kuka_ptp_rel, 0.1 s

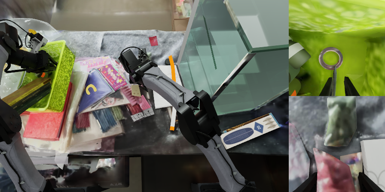R joints 37 148 126 -46 23 36, 502 -17 17, 50 -11 -86, -9 -99 7, 65. L joints 14 135 126 -72 31 10, 499 350 117, 25 -46 -85, -4 -88 47, 21. Camera 74 -8 773, 40 -1 -92, -3 -100 0

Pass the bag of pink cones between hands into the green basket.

R: PTP_REL {A1 0.03, A2 -0.08, A3 -0.17, A4 0.16, A5 -0.08, A6 0.04}
R: GRIP(66.1)
L: GRIP(21.5)
